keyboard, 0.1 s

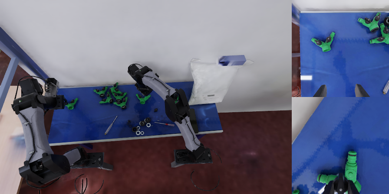R -6 878 497, 10 98 17, 69 6 -72, 20. L -441 718 349, -1 88 48, 100 -1 4, 41. Camera 951, 0 89 46, 100 0 0

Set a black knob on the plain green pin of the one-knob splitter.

R> r1 w1 x3
